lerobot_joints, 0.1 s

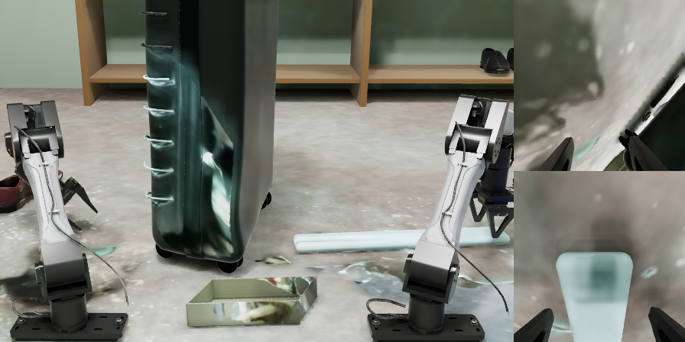R joints -32 136 119 -74 0 53, 388 -557 44, -2 2 -100, -100 -9 2, 92. L joints 25 139 115 -80 40 3, 421 398 44, 8 -66 -74, 43 -65 63, 53. Camera -1019 -22 663, 94 0 -33, 1 -100 0
{"right_j1.pos": -31.6, "right_j2.pos": 135.8, "right_j3.pos": 118.9, "right_j4.pos": -74.3, "right_j5.pos": 0.3, "right_j6.pos": 52.6, "right_grip.pos": 100, "left_j1.pos": 25.1, "left_j2.pos": 139.1, "left_j3.pos": 114.7, "left_j4.pos": -79.9, "left_j5.pos": 40.2, "left_j6.pos": 2.7, "left_grip.pos": 58}

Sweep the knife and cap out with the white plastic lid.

{"right_j1.pos": -31.6, "right_j2.pos": 136.5, "right_j3.pos": 115.6, "right_j4.pos": -69.1, "right_j5.pos": 0.5, "right_j6.pos": 52.4, "right_grip.pos": 100, "left_j1.pos": 25.1, "left_j2.pos": 139.1, "left_j3.pos": 114.7, "left_j4.pos": -79.9, "left_j5.pos": 40.2, "left_j6.pos": 2.7, "left_grip.pos": 57}
